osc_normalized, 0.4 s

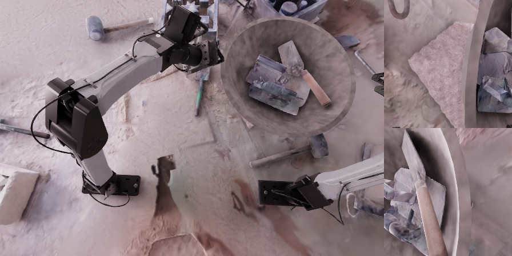R 332 -520 219, 52 58 -63, -10 -69 -71, 76. L 404 -21 196, 30 -62 -72, -6 -77 64, 76. Camera 19 12 762, 27 3 -96, 5 -100 -2

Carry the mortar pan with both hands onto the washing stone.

[0.002, -0.006, 0.000, 0.000, 0.000, 0.000, -0.65, 0.005, -0.001, 0.008, -0.005, -0.015, -0.007, -0.65]
